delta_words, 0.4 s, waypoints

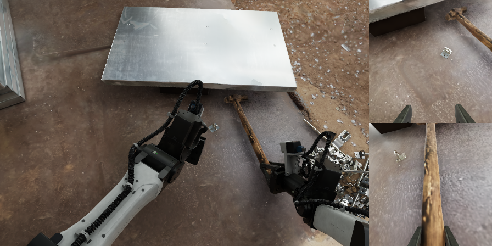R 250 780 243, -43 59 68, 90 36 26, 26. L 15 681 291, 24 78 58, 92 0 -39, 50. Camera 813, 0 90 44, 100 0 0

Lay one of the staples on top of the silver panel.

R right 25 up 9 away 18 tipaway 4 cw 6 tipright 2 close 26 L right 36 down 18 away 20 tipaway 4 cw 2 tipright 2 close 5
